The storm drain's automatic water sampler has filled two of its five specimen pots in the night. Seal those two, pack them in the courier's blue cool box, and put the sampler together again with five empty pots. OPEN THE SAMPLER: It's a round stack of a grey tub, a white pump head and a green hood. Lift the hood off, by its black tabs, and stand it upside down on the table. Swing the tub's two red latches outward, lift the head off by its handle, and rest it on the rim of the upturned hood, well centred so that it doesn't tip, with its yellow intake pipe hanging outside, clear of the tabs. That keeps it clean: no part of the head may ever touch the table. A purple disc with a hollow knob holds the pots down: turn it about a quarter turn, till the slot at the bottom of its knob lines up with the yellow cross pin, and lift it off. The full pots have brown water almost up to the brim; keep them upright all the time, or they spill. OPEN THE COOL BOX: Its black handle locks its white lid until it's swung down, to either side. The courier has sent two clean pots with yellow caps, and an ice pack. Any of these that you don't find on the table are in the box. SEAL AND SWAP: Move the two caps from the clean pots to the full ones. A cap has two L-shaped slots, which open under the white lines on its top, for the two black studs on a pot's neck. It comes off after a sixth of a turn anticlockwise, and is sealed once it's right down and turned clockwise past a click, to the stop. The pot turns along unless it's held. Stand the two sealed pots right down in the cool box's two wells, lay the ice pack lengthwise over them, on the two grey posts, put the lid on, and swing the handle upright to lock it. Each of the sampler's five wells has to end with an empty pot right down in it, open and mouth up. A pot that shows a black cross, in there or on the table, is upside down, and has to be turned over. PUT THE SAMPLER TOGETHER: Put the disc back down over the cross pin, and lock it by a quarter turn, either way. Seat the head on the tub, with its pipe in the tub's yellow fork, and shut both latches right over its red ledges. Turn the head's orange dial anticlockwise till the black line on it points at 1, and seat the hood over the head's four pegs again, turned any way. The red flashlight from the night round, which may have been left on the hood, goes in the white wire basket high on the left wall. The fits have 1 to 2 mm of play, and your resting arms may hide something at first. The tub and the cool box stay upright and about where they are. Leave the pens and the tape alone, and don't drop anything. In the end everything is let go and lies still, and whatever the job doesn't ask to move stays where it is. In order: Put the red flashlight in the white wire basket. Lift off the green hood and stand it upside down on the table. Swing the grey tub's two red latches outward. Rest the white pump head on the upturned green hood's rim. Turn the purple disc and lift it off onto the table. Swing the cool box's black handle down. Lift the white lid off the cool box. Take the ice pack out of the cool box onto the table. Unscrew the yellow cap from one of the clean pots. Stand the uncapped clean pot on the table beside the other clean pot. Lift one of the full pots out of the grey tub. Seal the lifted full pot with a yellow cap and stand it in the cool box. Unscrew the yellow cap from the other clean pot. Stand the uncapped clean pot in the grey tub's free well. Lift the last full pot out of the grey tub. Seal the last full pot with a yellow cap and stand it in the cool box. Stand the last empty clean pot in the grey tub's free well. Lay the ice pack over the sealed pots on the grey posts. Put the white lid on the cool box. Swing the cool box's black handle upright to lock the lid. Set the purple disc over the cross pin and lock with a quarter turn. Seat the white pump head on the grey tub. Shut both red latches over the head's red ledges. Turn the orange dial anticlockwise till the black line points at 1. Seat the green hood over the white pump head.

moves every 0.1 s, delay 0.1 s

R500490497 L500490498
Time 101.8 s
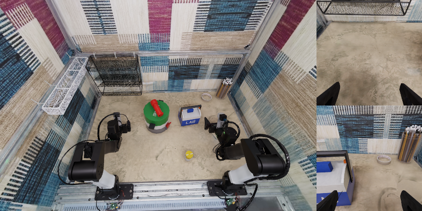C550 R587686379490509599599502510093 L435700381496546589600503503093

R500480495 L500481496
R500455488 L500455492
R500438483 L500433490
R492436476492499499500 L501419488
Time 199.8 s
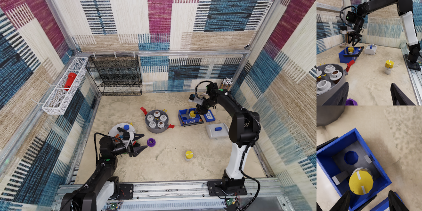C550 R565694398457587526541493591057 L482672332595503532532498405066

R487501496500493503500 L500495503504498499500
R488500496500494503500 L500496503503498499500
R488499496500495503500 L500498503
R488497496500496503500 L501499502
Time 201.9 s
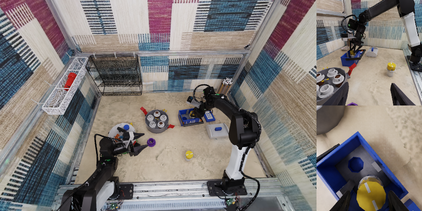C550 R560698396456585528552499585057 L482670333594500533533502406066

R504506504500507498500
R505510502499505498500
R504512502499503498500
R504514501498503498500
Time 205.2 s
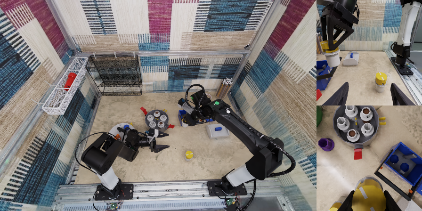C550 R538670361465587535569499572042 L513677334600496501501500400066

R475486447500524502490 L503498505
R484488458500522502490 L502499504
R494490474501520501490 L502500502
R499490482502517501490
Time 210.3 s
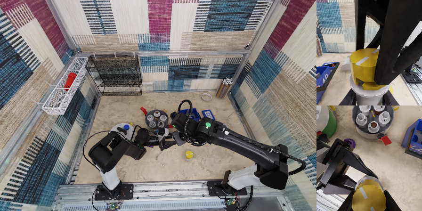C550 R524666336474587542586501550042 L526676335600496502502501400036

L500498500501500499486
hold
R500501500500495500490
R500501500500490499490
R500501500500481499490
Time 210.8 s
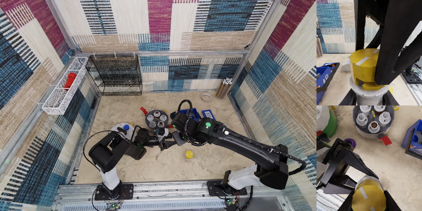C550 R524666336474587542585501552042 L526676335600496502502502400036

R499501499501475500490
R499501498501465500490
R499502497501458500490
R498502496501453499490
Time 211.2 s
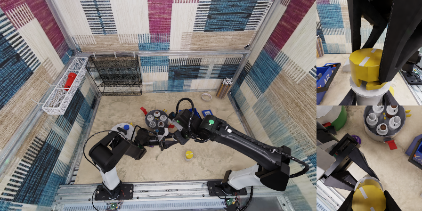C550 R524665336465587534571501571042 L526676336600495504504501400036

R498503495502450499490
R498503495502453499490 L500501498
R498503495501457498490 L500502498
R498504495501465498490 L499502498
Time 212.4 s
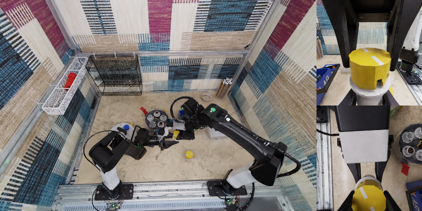C550 R524665335451587505505498600042 L526676336600495502502503400036

R506479493504500506490 L499502501
R507477493505500506490
R507479493504500505490
R506486494503500503490 L500501502
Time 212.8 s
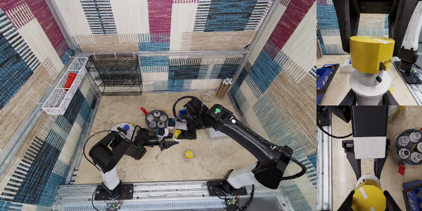C550 R524660334447584508505494600042 L526676335600495501501502400036

R504492495
R503496496
R503497496
R503497497
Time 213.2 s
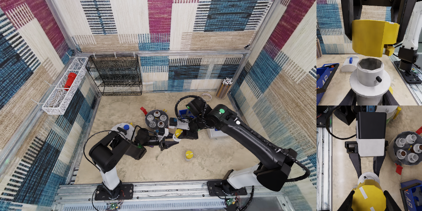C550 R525658334446583510505492600042 L526676335600495501501502400036

R503497497
R502497497
R501498498
hold
hold
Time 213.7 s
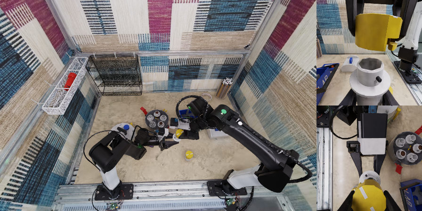C550 R526657333445583510505491599042 L526676335600495501502502400036

hold
R507486509499507501490
R513472518499512501490
R526477528499522502490
R535496531497528501490
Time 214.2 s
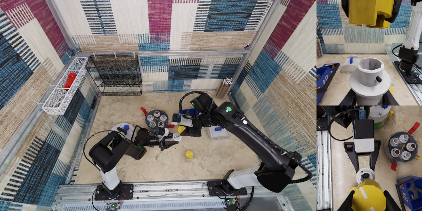C550 R528650337444581516512489599042 L526676335600495502502502400036

R546537528494533499490
R551557526495535500490
R550567525498534501490
R545564529502533503490
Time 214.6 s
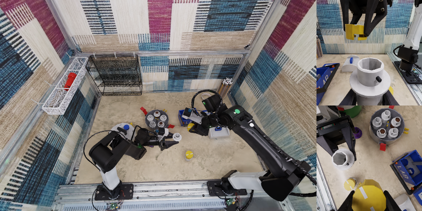C550 R544661343453584527543496590042 L526676335600495502502502400036

R537565529505530504490
R532567527507527504490
R526570522508522504490
R523571520508519504490
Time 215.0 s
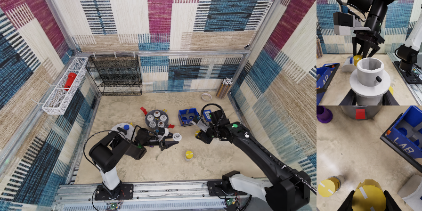C550 R559686346463585537568498573042 L526676335600495502502502400036

R518562517508515503490
R514553517507513503490
R507536516504508501490
R503527512500506500490
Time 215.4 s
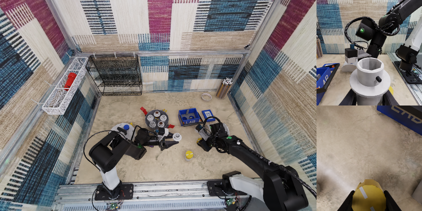C550 R565709345468585541578499563042 L526676335600495502502502400036

R501517509499503499490
R501516504498503499490
R502514500497502499490
R502513499497502499490
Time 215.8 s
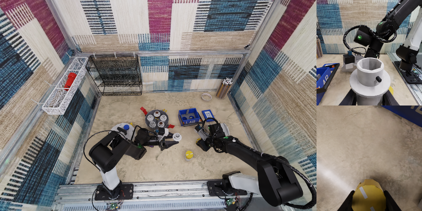C550 R566713347469586541579500561042 L526676335600495502502502400036

R502511498498502499490
R502509499
R502508498
R502509498
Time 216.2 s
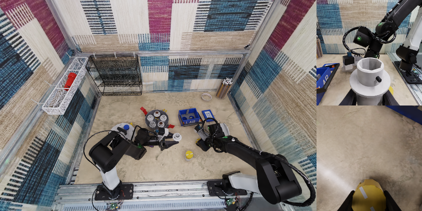C550 R565714348469586541579500561042 L526676335600495502502502400036

R502509498
R502508498
R502505499
hold
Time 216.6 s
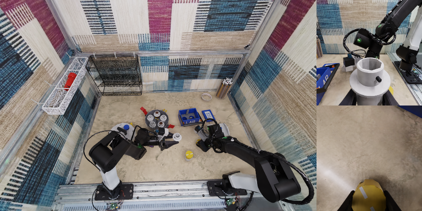C550 R566716347470587540580500560042 L526676335600495502502502400036

hold
hold
hold
hold
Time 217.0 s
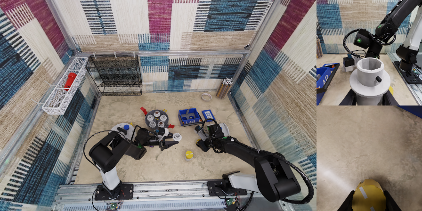C550 R566716347470586540580500560042 L526676335600495502502502400036

R500500499499500500515
R500500499499500500515
R500499499500500500512
hold
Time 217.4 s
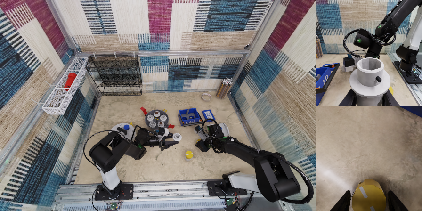C550 R566716347470587540580500560056 L526676335600495502502502400036

R499489502504500501500
R499480504508500502500
R498466508513500503500
R497457511517500504500
R496449502515497504500
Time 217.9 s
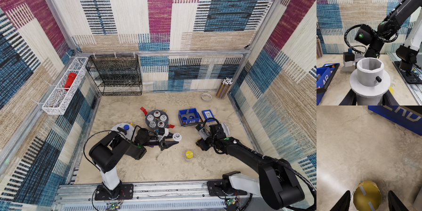C550 R566710349468582548580496559056 L526676335600495502502502400036

R495442495511495503500
R490431482506490501500
R485422473502486500500
R476425464497480498500
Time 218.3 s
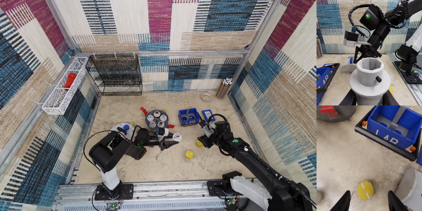C550 R564691349464573558579491561056 L526676335600495502502502400036

R471433459493476496500
R462442458491471494500
R456447460490468493500
R450457464491467493496
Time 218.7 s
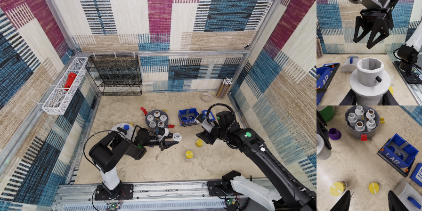C550 R553665342453574548562489578056 L526676335600495502502502400036

R448464468492467493500
R455486476494473494500
R461502485495479495500
R472511490497485497500
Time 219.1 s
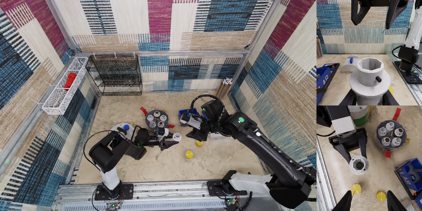C550 R536655335446580527534491594053 L526676335600495502502502400036

R475508495498488499500
R479500498501491502500
R481496500502492503500
R484493500503494504500
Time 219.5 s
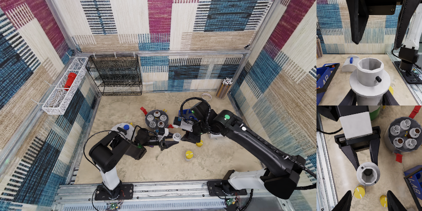C550 R530661334448584518525495597053 L526676335600495502502502400036

R486492500503495504500
R489491499503495504500
R491491499502496504500
R493492499502496503500
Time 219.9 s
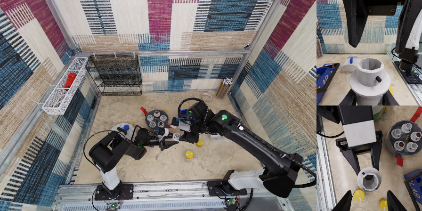C550 R528661334447583517523494597053 L526676335600495502502502400036

R493492499502497503500
R493492499502497503500
R494493499501497503500
R496494500501498502500
R498497500
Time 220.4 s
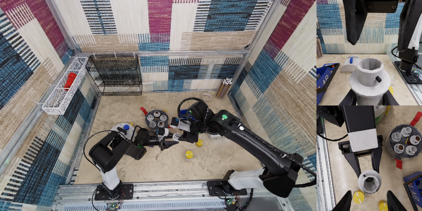C550 R526659334445582517520493598053 L526676335600495502502502400036

hold
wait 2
R499503500
R498506501498500499500
R497513503496500497500
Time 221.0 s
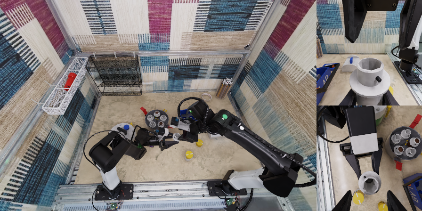C550 R526659334444581517520493598053 L526676335600495502502502400036

R496520504494500495500
R496519504495500495500
R498515503496500496500
R499509501497500498500
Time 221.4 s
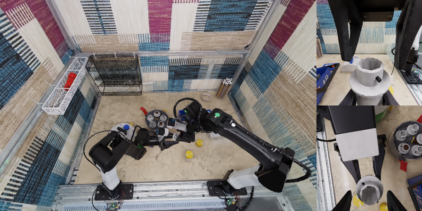C550 R524664335448585512519497598053 L526676335600495502502502400036

R500506500
R501504500499500499492
R501503500499501499492
R502503500499501499495
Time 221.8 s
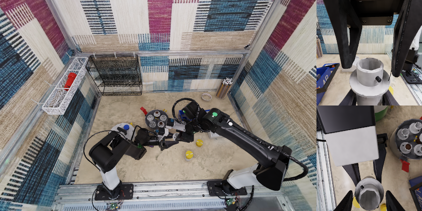C550 R523666335449585511519499598047 L526676335600495502502502400036

R502503500
R502502500
R502502500
R502502500499500499486
R502502500499500499486
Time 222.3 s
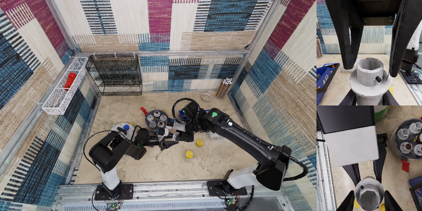C550 R523666335449585511519499598041 L526676335600495502502502400036

R502501500499500499477
R501501499499500499484
R501501498500500499485
R501501499500500499486
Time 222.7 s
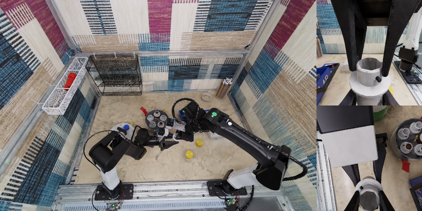C550 R523666335449585511519499598030 L526676335600495502502502400036

R502501499500501499486
R502501499
R502501499
R502501499
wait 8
L500500500500500500514
L499500500
L499500500500499500526
R497497501 L498500500500500500515
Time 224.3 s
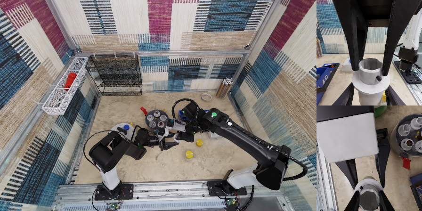C550 R525667335452587511520499598030 L526676335600495502502502400052

R496496502501498503490 L487501499500500500508
R496496502501498503490 L476502498
R494508503502498504490 L458497497500498501500
R493520503502498504490 L447487493501497500500
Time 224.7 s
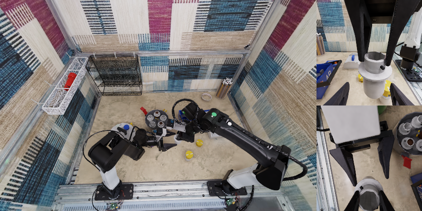C550 R525668335452587510520499598030 L522678337600497505505500400063

R491547504504498505490 L434476489501491501500
R487563508506498507490 L427474486500487503500
R483567510507498508490 L436487486497488504500
R478559514509497510490 L449503488494491505500
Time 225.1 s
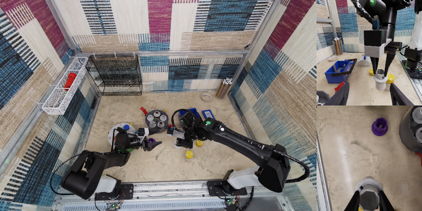C550 R526687333454588508520501598030 L499667336597493522522508403063

R477538517508497509490 L467522491488495506500
R480527514504498506490 L474526492487497505500
R484514511502498503490 L483519490491500503500
R489510507500498502490 L487514491494501502500
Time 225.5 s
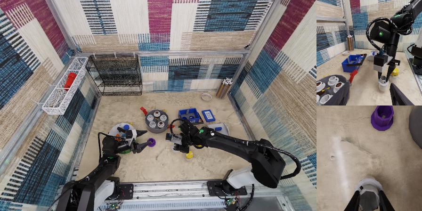C550 R523701335451586511519498598030 L485667335594498534534506406063

R493510503 L493511492495502501500
R494509501 L496508492496502501500
R495506501 L499507493497503501500
R496505500 L499506494497503501500
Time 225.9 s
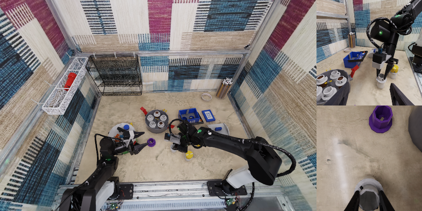C550 R522703336450586511519498598030 L483669334594499535535503406063

R497506499 L500507495497503501500
R497506499 L500506495497503501500
R498506499 L501505495498502500500
R498505499 L501504496
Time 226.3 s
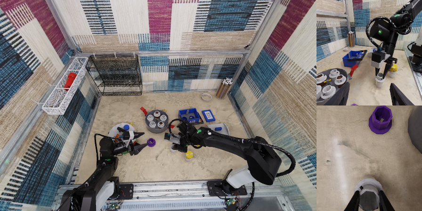C550 R521704336450586511519498598030 L482670334594500535535502406063

R499503499 L500503496
L500501497
hold
hold
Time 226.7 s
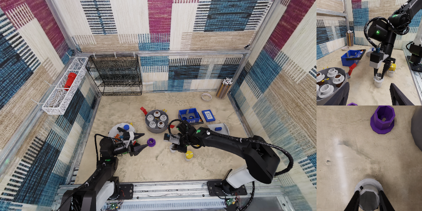C550 R521704336449586510518499598030 L482671333594501533533501406063

hold
hold
hold
R501500500500500499520
R500500500500500499519
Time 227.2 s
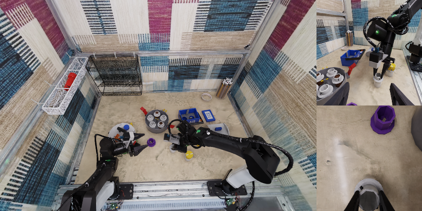C550 R521704336449586510518499598032 L483671333594501533533501406063

R500499500500500499515
hold
R500488501502500502500
R499479502505500504500
R498465503508501508500
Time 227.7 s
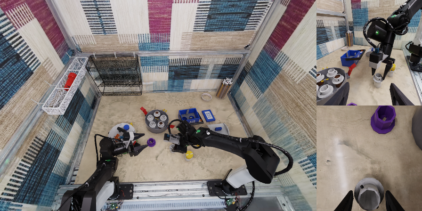C550 R521705336449586510517499598048 L483670333594500533533502406064

R497451505511501511500
R487454521510509510500
R478463535506517507500
R466475556501528504500
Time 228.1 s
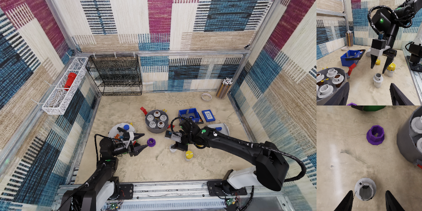C550 R519694338443580518520493598048 L483670333594500533533501406064

R459483570498536503500
R462491575496543503500
R467493573495547503500
R482499562494550503500
